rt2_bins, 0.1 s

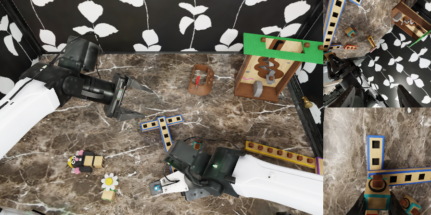R 147 -54 69, 14 23 -96, 96 22 19, 31. L 303 58 252, 5 -86 -51, 69 -34 64, 64. Camera 1 5 712, 53 1 -85, 0 -100 -1

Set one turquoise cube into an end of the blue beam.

0 128 129 128 120 132 128 255 128 128 128 128 128 128 74
